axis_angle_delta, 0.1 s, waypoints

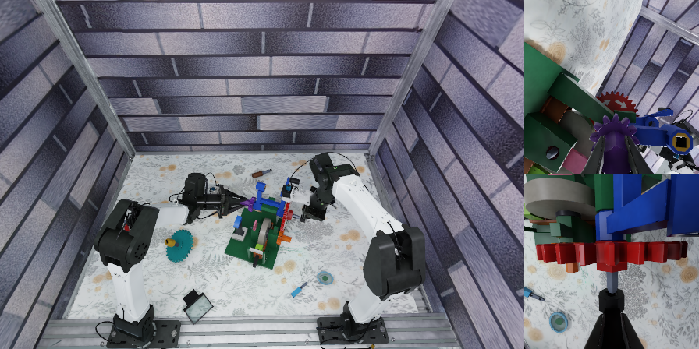R 315 -193 162, 9 25 -96, 94 -34 0, 17. L 390 25 125, 16 -95 -26, 47 -16 87, 20. Camera -115 -36 903, 63 -1 -78, -2 -100 0

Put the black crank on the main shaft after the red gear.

right position: 0.2 -0.1 0.2; rotation: -0.84 0.54 0.04 0.3; gripper: 0.0
left position: 0.0 -0.1 0.1; rotation: -0.49 0.78 -0.39 0.2; gripper: 0.1
